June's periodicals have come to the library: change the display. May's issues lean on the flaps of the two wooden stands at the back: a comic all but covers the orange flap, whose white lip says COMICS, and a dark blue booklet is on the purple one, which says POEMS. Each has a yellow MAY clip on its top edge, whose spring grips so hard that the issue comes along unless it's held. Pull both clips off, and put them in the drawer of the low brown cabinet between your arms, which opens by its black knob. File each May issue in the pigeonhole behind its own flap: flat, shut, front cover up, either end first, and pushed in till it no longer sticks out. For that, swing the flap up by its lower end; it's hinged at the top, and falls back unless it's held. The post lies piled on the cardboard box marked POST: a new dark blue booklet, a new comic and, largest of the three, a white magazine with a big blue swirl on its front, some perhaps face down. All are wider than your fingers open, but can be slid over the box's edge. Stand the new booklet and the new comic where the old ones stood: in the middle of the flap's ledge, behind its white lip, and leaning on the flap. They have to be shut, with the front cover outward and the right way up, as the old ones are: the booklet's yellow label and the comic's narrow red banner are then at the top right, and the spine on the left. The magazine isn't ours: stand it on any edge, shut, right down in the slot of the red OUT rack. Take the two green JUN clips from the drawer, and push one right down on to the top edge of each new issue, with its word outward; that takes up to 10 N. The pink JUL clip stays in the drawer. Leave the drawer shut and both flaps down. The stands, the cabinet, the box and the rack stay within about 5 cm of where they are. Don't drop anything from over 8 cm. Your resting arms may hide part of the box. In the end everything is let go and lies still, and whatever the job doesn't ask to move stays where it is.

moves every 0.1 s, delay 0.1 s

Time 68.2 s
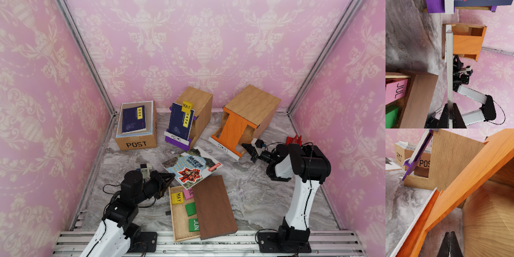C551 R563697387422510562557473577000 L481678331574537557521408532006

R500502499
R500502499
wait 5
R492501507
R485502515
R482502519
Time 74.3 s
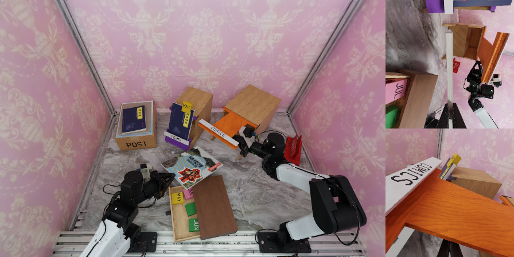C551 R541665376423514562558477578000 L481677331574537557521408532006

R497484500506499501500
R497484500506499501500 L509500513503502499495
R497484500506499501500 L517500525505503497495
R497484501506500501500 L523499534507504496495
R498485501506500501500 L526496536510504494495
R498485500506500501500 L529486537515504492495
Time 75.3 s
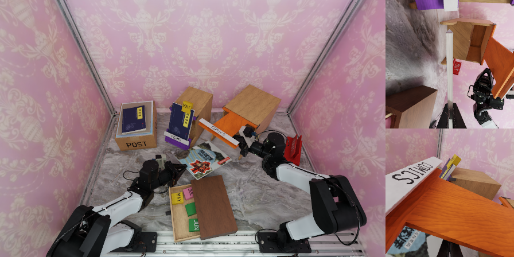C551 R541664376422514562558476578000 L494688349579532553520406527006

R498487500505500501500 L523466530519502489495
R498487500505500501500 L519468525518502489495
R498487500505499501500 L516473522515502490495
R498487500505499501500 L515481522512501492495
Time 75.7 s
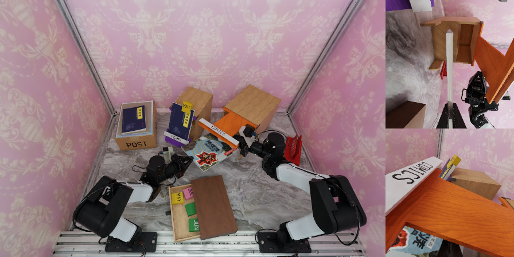C551 R541664376422514562558476578000 L500684357582519554513402514006

R498487500505499501500 L514485517510502493495
R498487500505500501500 L512485513509502494495
R498487500505500501500 L511487512508501495495
R498488500504500501500 L510488511507501495495
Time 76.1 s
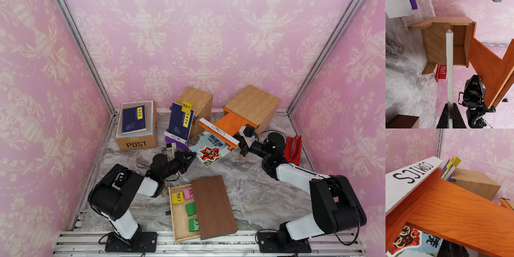C551 R541663376422513562558476578000 L504684361583512554509401508006

R498489500504500501500 L509490511506501496495
R498490500504499501500 L508492511505501496495
R498490499503499501500 L507493510505501496495
R498491499503500501500 L506493508504501497495
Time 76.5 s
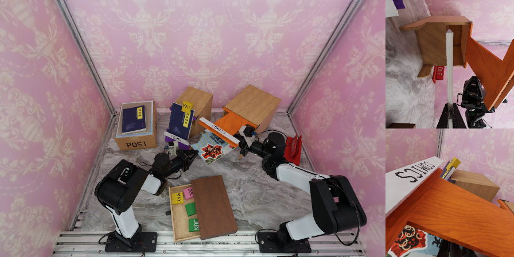C551 R541663376422512562558475578000 L506683363584508554507400505006

R499492500 L504493505503501497495
R499492500 L503492504503501498495
R498492499 L503493503503501498495
R498492499 L503494504
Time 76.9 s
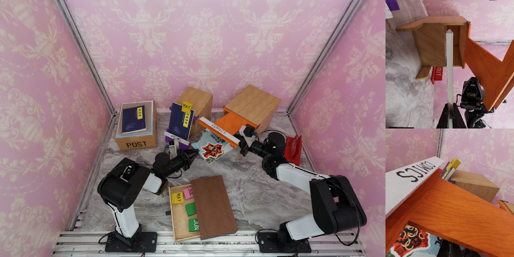C551 R541662376422512562558475578000 L506683364584507554506400503006

R498492499 L503495504
R499492499 L503496504
R499493499 L503496504
R499493499 L503496504
R499493499 L503496504
R499493499 L503496503
R499493499 L503496503
R499494499 L503497503
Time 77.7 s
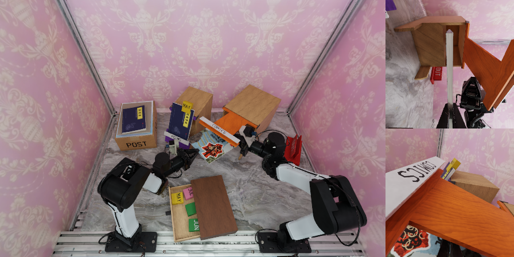C551 R540662376422511562558474577000 L506682364584506554506400503006

R499494500 L503496503
R499495500 L503497504
R499495500 L503497504
R499495500 L503497504
R499495500 L503496503
R499495500 L502496503
R499496500 L503496503
R500497500 L503496503
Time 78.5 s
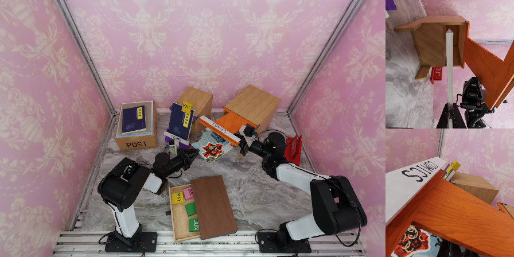C551 R540661376422510562558474577000 L506683364584506554506400503006

L502496504
L502496504
L502496504
L502496504
L505496506
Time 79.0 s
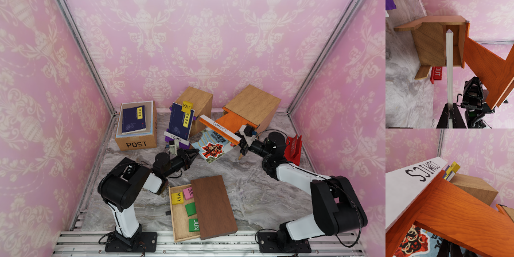C551 R540660376422510562558473577000 L506682364584506554506400503006

L506497507
L507498507
L507500506
L508500506501500499495
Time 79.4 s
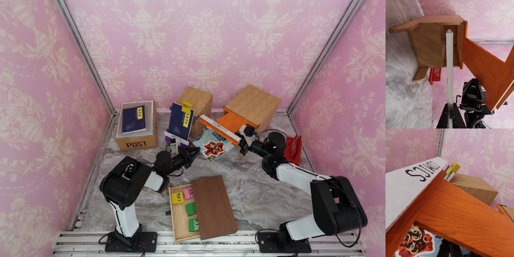C551 R540660376422510562558473577000 L508681366585505553505400501006

L507501507
L507501507
L506499507
L507498508501498498495
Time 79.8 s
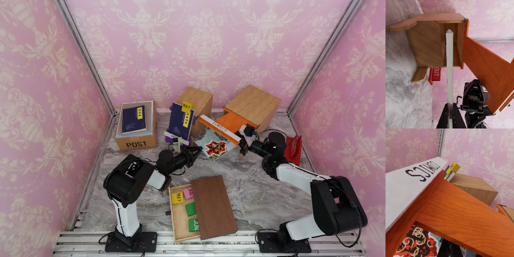C551 R540660376422510562558473577000 L511682367585504552505400500006

L506500509500496499495
L506502510500495499495
L504502510500495499495
L504502511500494499495
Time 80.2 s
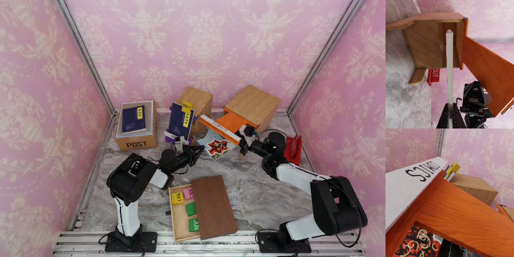C551 R540660376422510562558473577000 L513682368585503553504400500006

L504501510499494500495
L505500510500494500495
L505500510500495500495
L505503511499495500495
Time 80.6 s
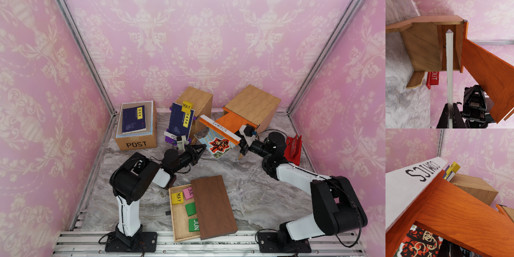C551 R540660376422510562558473577000 L515681370583502555503400498006

L505506510498496501495
L505507510498496501495
L505506509498496501495
L503507507498496501495
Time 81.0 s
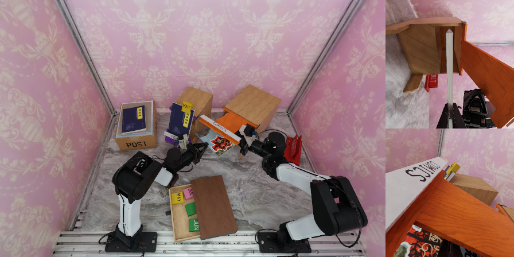C551 R540660376422510562558473577000 L517681372582501557502400498006

L501507506497497501495
L499507505497497501495
L499507505497497501495
L499507505498497501495
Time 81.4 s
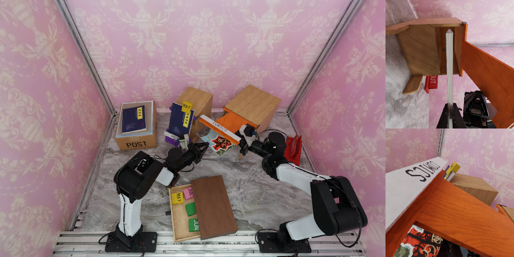C551 R540660376422510562558473577000 L518681372582501557502400498006

L499507504498498501495
L499506504498498501495
L499504504
L499504504
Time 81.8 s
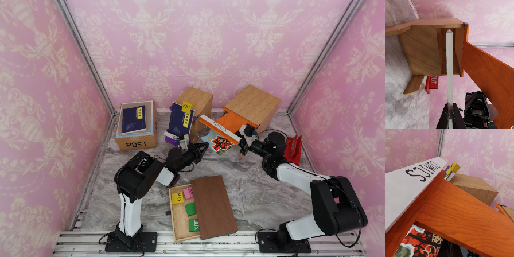C551 R540660376422510562558473577000 L518682373582501558503400499006

L499504504
L499504504
L499504504
L499504504
L499504503
L499504503
L500503501
L500503501
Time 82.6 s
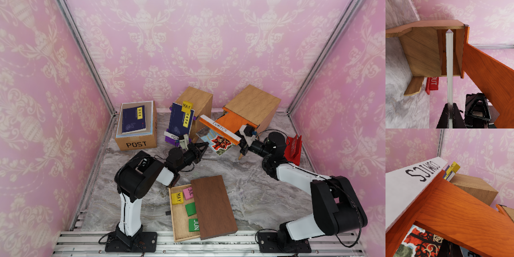C551 R540660376422510562558473577000 L518682373581502559503400499006

L500503501
L500502500
L500502500
L500502500
L500502500
L500502500
L500502500
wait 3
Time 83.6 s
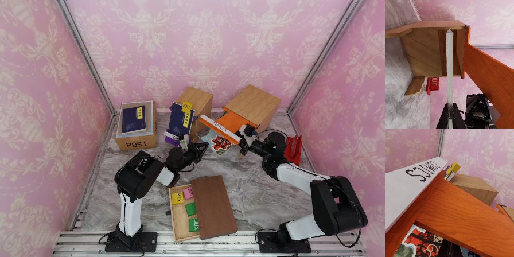C551 R540660376422510562558473577000 L518683373581502559503400500006

hold
L512501503500497500495
L524501507500493500495
L534501511500491500495
L534501514500490500495
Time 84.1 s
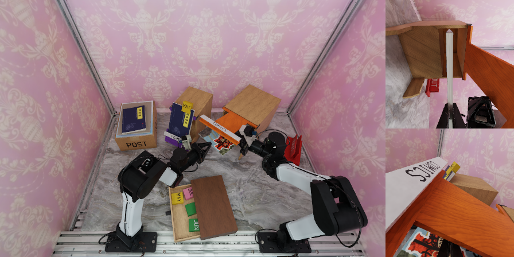C551 R540660376422510562558473577000 L525683375579503562503400500006

L530501519500490500495
L529502520500491500495
L529503526501493500495
L528503530501495500495
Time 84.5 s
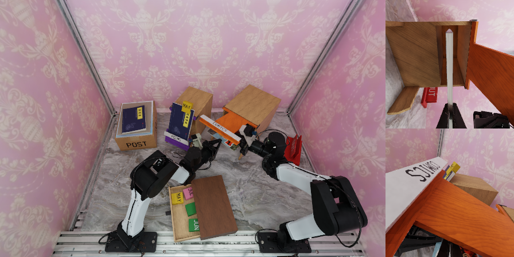C551 R540660376422510562558473577000 L536683381573501568502400500006

L519503526
L518503526
L521503527
L521503525
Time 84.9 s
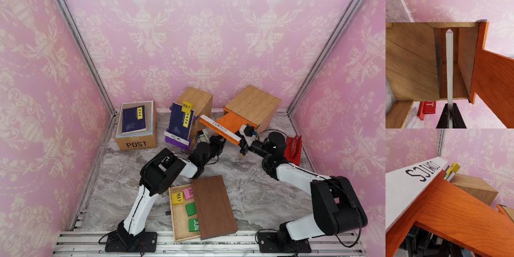C551 R540660376422510562558473577000 L544683390571500570501400499006

L522504526500501501495
L523506527
L519505523
L520505522
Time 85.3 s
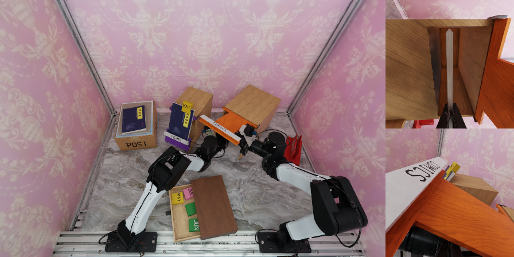C551 R540660376422510562558473577000 L552684399571499570500400498006

L520506523498501503495
L520504524499501503495
L517505520498501503495
L513506515498501503495
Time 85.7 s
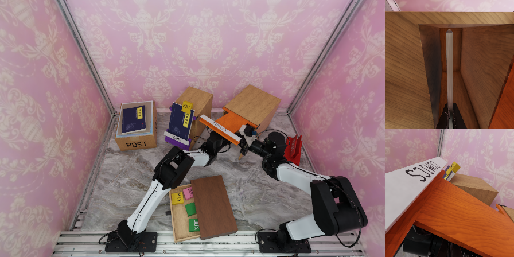C551 R540660376422510562558473577000 L558684406571500570501400499006

L511506512498501503495
L506505508498501503495
L503504504
L500501502500501501517
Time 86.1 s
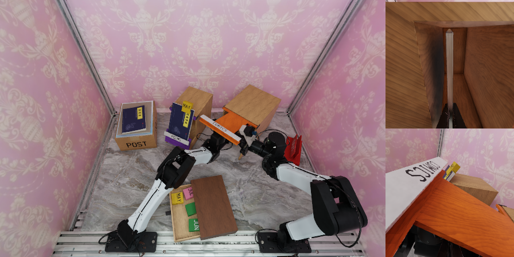C551 R540660376422510562558473577000 L561685408571503570503400501006

L501501502500501501517
L500501502500501501513
L500504501
L500506501
